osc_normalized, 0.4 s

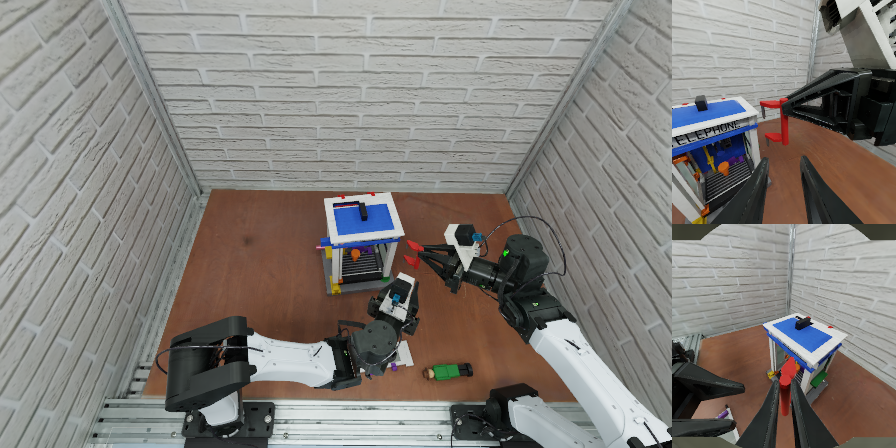R 277 -127 299, 51 84 -18, 85 -52 2, 11. L 221 -86 260, 89 -47 1, -47 -89 2, 31. Camera -121 68 897, 62 0 -78, 1 -100 1

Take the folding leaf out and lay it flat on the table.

[0.000, 0.000, -0.002, 0.000, 0.000, 0.000, 1.00, 0.061, -0.022, -0.014, 0.005, 0.004, 0.018, 0.31]
